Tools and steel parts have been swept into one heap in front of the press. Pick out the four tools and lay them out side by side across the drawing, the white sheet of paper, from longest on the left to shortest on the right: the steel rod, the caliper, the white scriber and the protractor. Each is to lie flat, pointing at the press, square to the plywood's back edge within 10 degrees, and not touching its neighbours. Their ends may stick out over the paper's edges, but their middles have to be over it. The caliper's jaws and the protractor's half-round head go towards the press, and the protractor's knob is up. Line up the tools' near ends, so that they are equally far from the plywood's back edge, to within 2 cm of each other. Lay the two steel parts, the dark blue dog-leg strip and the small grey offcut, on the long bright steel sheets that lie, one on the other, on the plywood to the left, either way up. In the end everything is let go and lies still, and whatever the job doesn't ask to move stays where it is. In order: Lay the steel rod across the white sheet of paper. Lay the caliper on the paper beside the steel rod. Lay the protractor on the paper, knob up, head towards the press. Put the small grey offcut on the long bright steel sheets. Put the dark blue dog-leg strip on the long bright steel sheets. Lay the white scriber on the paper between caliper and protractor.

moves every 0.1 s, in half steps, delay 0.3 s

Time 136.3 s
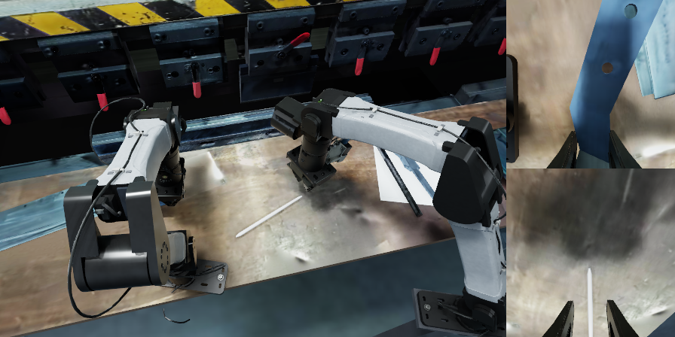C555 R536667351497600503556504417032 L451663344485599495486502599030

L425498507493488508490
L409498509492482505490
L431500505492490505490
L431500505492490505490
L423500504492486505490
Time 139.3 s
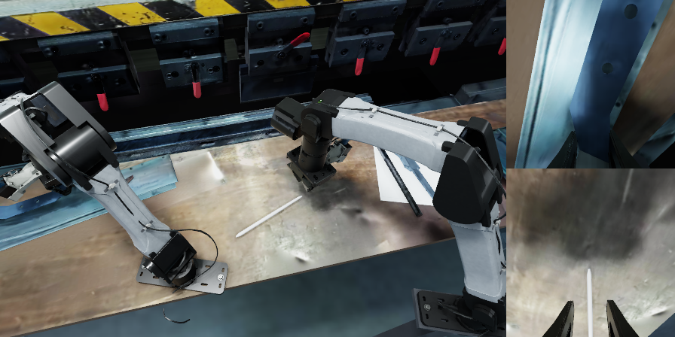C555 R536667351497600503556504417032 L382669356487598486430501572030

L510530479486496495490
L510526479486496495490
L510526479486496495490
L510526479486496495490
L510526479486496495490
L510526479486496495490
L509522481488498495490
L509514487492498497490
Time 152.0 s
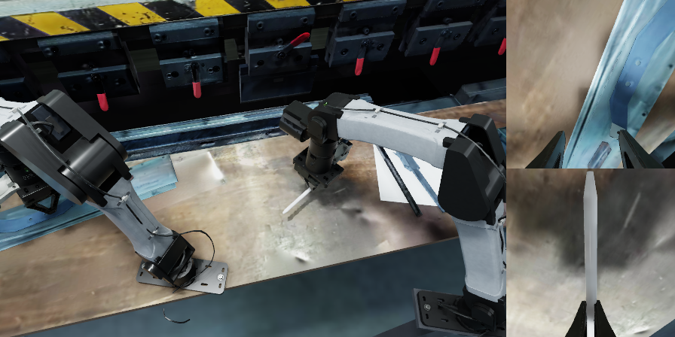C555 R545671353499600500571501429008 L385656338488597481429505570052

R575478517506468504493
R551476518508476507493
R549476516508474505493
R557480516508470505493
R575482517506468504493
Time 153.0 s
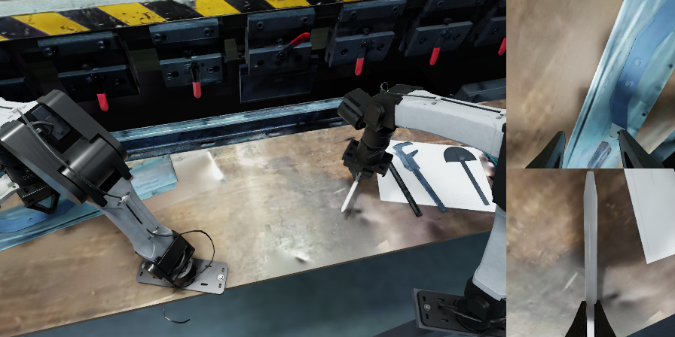C555 R572670358497600498588502452008 L385656338488597481429505570052

R553482518508472503493
R561482518508470503493
R579484520508468501493
R553482518508474503493
R553482518508470501493
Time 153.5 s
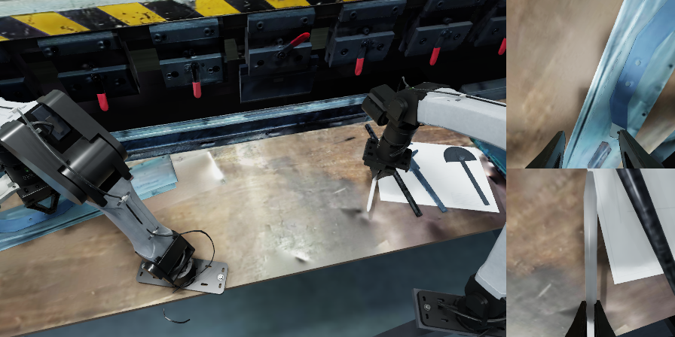C555 R586670360497600497594502465008 L385656338488597481429505570052

R561484518508468501493
R579484520508466501493
R555484518508474501493
R555484518508472501493
R563484519508470499493
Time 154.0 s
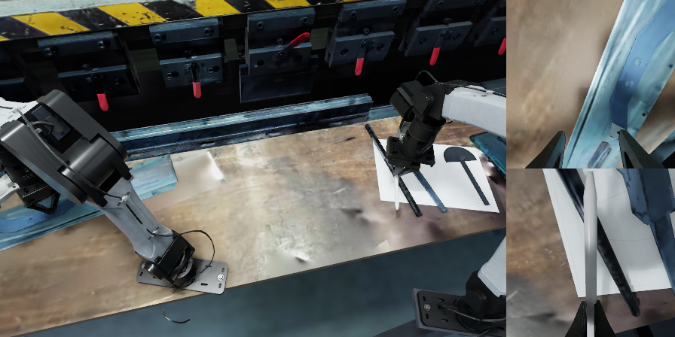C555 R601670364496600497598503479008 L385656338488597481429505570052

R579484522508466499493
R557484518508474499493
R557484520508470499493
R564484525508468499493
R582484530508466499493
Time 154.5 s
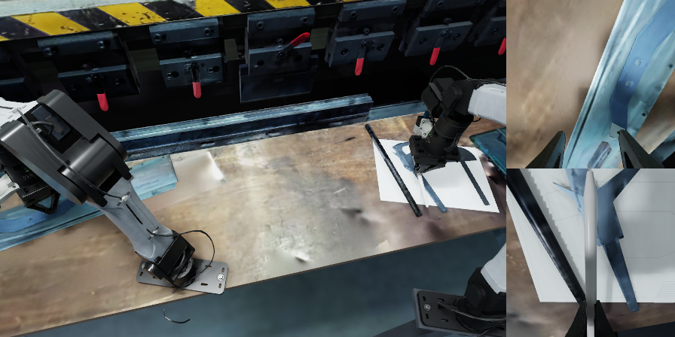C555 R615670366495600496600505492008 L385656338488597481429505570052

R558484528508474499493
R556492532508472497493
R558500530506472496493
R564504531504472496493
R552514532506478496493
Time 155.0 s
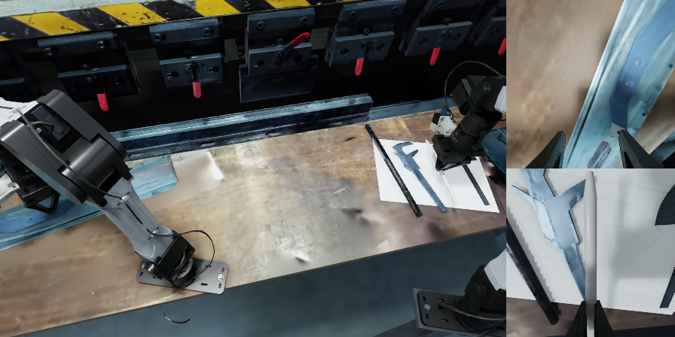C555 R627669368495600497600505507008 L385656338488597481429505570052

R536520531506480496493
R524522526504486498493
R519522517502490498493
R513522515502494498493
R507522511
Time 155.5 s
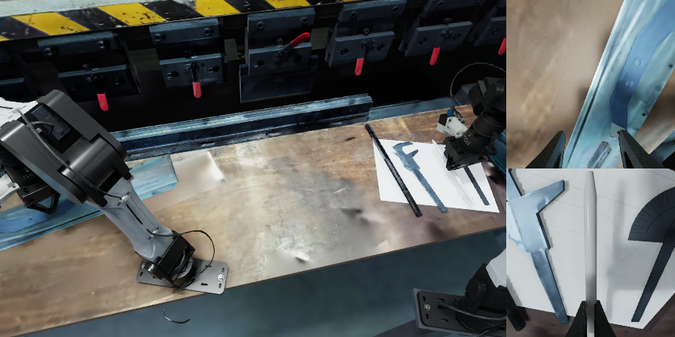C555 R636672371495600498598505519008 L385656338488597481429505570052

R504526504
R504528500
R504528500
R504520500
R504514500
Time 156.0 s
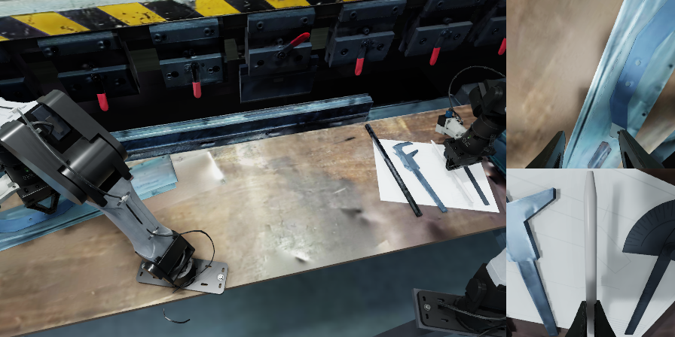C555 R637675373496600500598504521008 L385656338488597481429505570052

R504510500
R504510500
R504510500
R504510500
R504508502
R502508502
R502506502
hold
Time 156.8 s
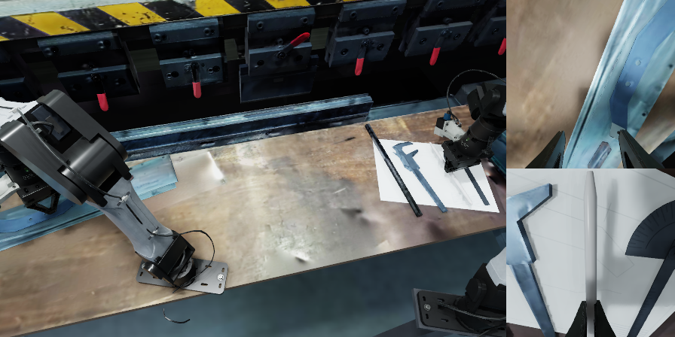C555 R637677372496600500598504521008 L385656338488597481429505570052

hold
hold
hold
hold
hold
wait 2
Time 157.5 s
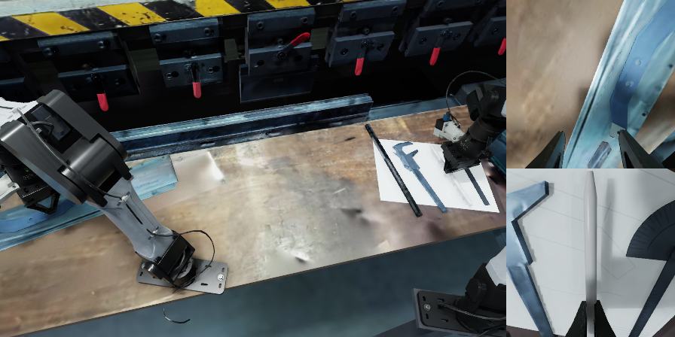C555 R637678372496600499598504521008 L385656338488597481429505570052

R502504502
R502508502
R502518500
R504526496
R503528492
R503524492
R500514494
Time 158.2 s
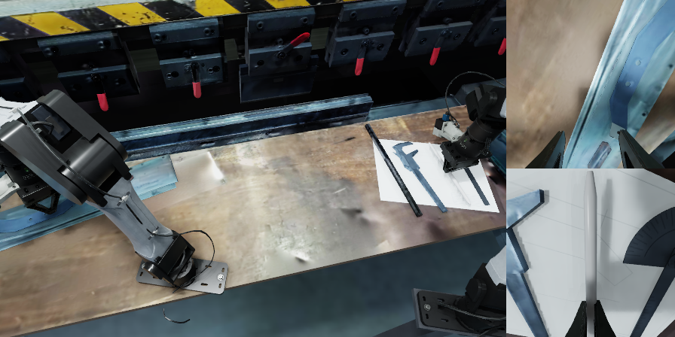C555 R638680374497600501598503521008 L385656338488597481429505570052

R500508494
R500506494
R500506494
R500506494498498500524
R500506494498498500524
R500506494498498502517
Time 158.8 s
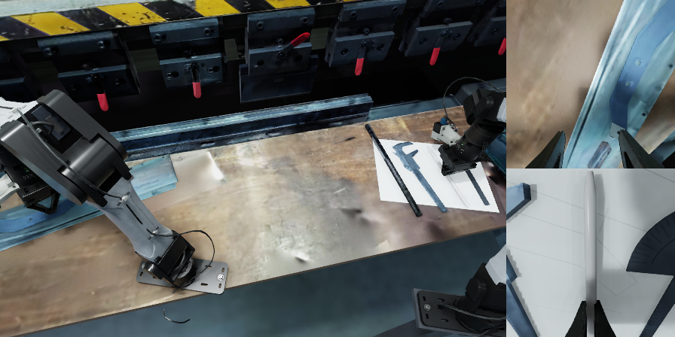C555 R638682374496600500598504521008 L385656338488597481429505570052

R499504492
R498504494
R498504494
R498504494
R498504494
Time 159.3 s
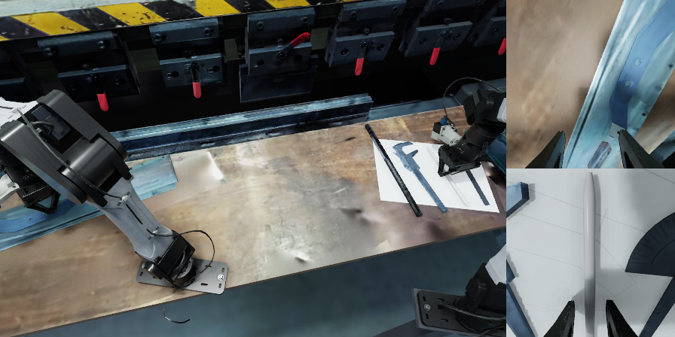C555 R639682374497600500597503522031 L385656338488597481429505570052

R496492494
R496480494
R498448496
R500418502
R505384516510500499500
R507364521516500497500
R510382507518500495500
R512410497520500495500
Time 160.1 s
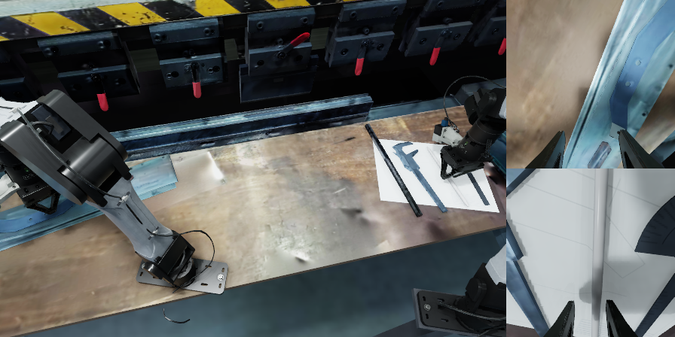C555 R638677369495599491597507522031 L385656338488597481429505570052

R511438485514500497500
R505456484510500499500
R502474478
R498484476
R500486476
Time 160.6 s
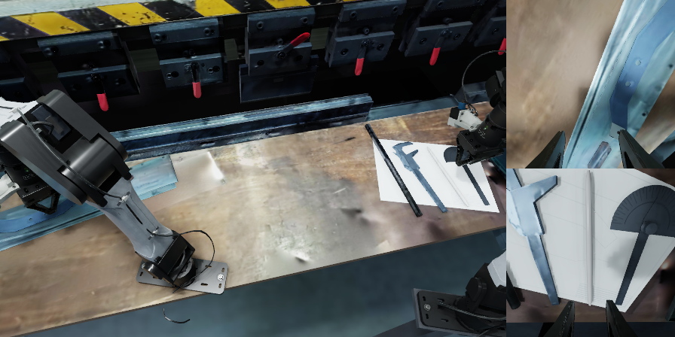C555 R640664369496600498598504522031 L385656338488597481429505570052

R501484480506500498500
R501482484508500499500
R501482486508500499500
R501480492508500499500
R500478496508500499500
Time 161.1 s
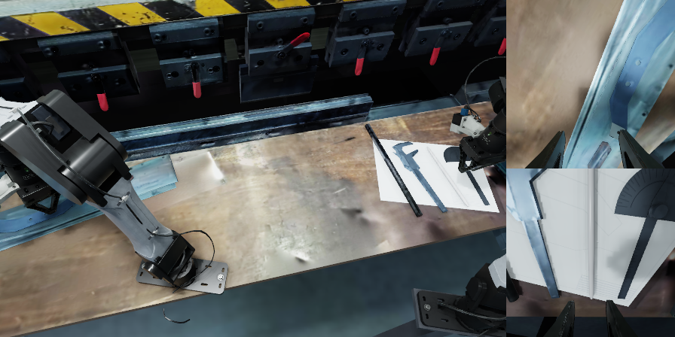C555 R640665364496600496598505521031 L385656338488597481429505570052

R500476498508500499500
R500474500508500499500
R500474500508500499500
R498474500508498499500
R498474500508500499500
R500474500508500499500
R498474500508500499500
R498474500508500499500
R498474500508500499500
R498474500508500499500
R498474500508500499500
R498480500506500498500
R498490498
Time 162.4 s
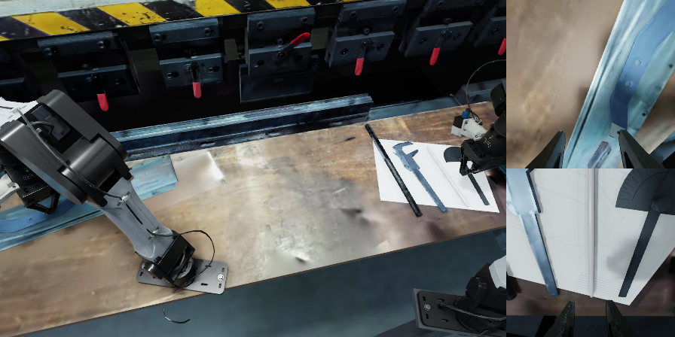C555 R640665363496600496597505522031 L385656338488597481429505570052

hold
hold
hold
hold
hold
